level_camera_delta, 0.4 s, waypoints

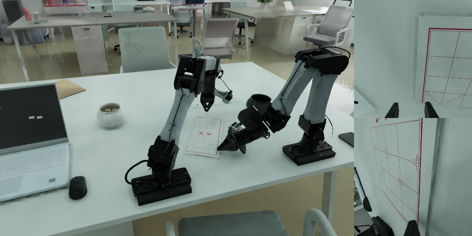R 181 607 746, -76 64 16, 62 77 -13, 0. L 156 573 1024, 1 100 10, -20 10 -97, 31. Camera 631, 0 53 85, 100 -1 0

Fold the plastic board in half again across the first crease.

R502513499500502500500 L500500500500500500499
